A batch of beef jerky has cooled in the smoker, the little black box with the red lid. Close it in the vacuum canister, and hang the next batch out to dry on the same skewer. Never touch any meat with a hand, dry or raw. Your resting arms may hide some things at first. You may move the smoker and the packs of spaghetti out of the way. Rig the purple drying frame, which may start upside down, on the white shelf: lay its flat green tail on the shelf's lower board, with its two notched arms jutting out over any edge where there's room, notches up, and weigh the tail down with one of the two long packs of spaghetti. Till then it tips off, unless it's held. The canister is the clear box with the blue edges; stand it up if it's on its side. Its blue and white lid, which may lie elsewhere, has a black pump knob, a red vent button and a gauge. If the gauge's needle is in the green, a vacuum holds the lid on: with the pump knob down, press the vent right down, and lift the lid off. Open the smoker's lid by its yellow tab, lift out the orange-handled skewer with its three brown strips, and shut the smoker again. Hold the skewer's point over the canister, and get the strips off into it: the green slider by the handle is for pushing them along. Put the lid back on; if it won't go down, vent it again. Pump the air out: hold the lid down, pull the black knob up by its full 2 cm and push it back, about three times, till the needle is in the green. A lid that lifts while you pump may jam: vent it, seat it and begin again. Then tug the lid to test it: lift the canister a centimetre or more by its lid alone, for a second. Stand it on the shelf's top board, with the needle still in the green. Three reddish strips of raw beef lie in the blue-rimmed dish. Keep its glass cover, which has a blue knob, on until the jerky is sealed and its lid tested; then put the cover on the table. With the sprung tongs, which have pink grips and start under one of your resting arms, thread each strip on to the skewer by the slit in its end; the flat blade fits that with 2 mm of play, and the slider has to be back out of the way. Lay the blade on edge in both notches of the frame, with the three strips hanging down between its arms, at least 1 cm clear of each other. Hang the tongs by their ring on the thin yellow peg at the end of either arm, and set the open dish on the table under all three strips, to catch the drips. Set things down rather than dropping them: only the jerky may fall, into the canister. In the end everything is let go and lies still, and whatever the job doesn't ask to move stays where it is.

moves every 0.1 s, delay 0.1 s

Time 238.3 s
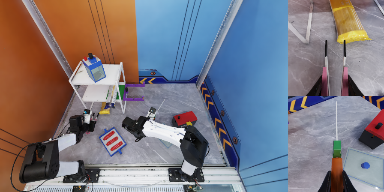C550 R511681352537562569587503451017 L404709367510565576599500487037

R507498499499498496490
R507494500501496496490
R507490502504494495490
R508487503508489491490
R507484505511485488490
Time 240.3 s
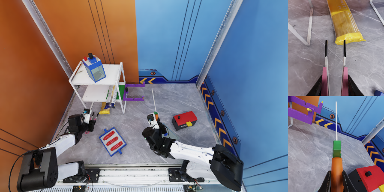C550 R519677354512524596591459499017 L405705366511565575599501485037

R493487504504496507490 L500504497497501501500
R494488504504497507490 L500503498
R494489503504498507490 L500502498
R495493502503498505490
R497496501502499503490
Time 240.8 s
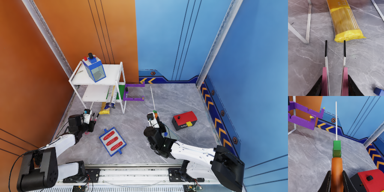C550 R518674355508521597593462501017 L405706365511567574599502484037

R499498501
hold
hold
hold
hold
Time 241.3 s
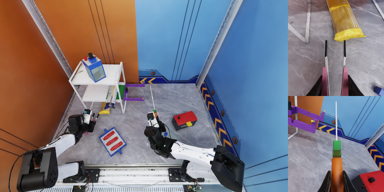C550 R517673355507520598593464501018 L405707365511567573599502484037

hold
R501499501503496496490 L501496497499501500500
R502497502506491492490 L503492494497502501500
R502494503508486489490 L505487489496503502500
R498488504510483488490 L507485486494504503500
R493483505512481488490 L509486479491505504500
R491483504513480488490 L510489475488506505500
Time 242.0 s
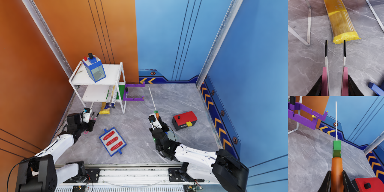C550 R521675356499515599588453508018 L407700364512568572598504481037

R490483504513480488490 L510491472486506505500
R490482503513480489490 L509494471485506505500
R489481502513480489490 L509496470485506506500
R489482501512481490490 L509496470485506506500
R489484500512481490490 L510495470484506506500
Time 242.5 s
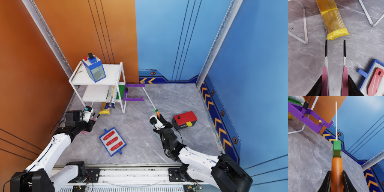C550 R522673358482506598577439517018 L411692357513575564596508472037

R489485500511481490490 L510494470484506507500
R489486500511481490490 L512493468483507508500
R488485499511481490490 L513494465481508509500
R488485498511481491490 L515495462479510510500
R488486498511481491490 L515497460476510512500
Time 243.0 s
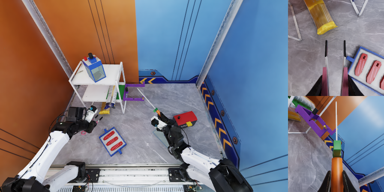C550 R523671360467500594565427523018 L418684350513584552591511460037

R489486498512481490490 L516504460474511513500
R489487498512480489490 L516508460472511514500
R489489499511479488490 L515514462472510515500
R489489499511479488490 L514516465473509516500
R488486500512477487490 L510517470476506514500
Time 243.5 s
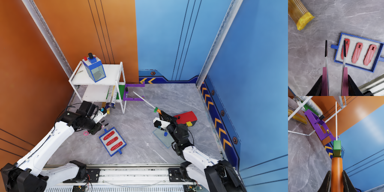C550 R524669362451498587551418526018 L429681341509595529579511440037

R487481501514476487490 L505516474480504513500
R488476503516475486490 L501515479484502511500
R489476502517474486490 L500513482486502510500
R490479502516475486490 L500513484487502509500
R491482502514476486490 L500514485487502509500
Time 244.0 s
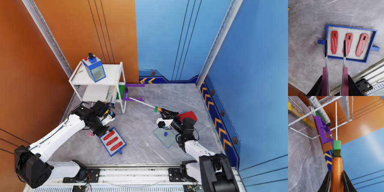C550 R525666364433497574531408525018 L435685336501599512571508430037

R491485501513477486490 L501515485487502509500
R493488502511479487490 L501516485486502510500
R495494503507481488490 L502516485486502510500
R497497504505483489490 L501516486486502510500
R497500503502487492490 L497513486489501509500
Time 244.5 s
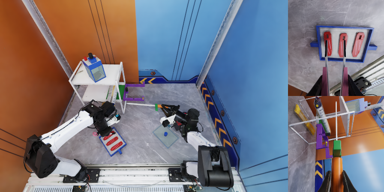C550 R525660367418497558512401512018 L439689335496600503566505425037

R497502503500489493490 L496512486489501508500
R498504503498490494490 L495511486490500508500
R499503505498492495490 L496512486489501508500
R500503506498493496490 L495512486489501509500
R500504506497493496490 L495512486489501508500
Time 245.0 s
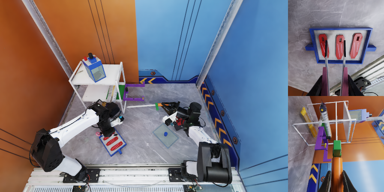C550 R525657368413501549502400506018 L442692335493600498563503423037

R501502507498492496490 L495511486489501508500
R501502505497493497490 L493510485490501508500
R499504503496495498490 L492507485491500507500
R498506500495496500490 L491505485492499507500
R498505501495497500490 L490505485492499507500
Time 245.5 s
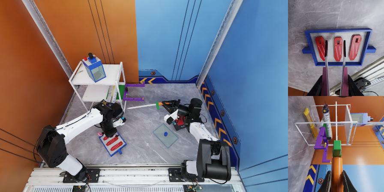C550 R526657369411504545497400503018 L444695335491599495561502421037

R498504501495497501490 L490505485492499507500
R499504502495497501490 L489505485492499507500
R499503502496498501490 L489504487493499506500
R499501501497499500490 L491502489494499505500
L493501492496499503500
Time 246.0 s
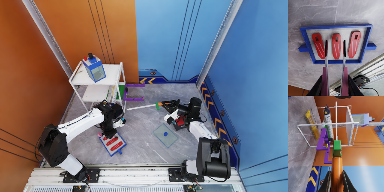C550 R526658370410505543498400507018 L443695333487599491561501421037

L495502495498499502500
L497501498
L498501499
R500498499 L499501499
R500498499 L499501499
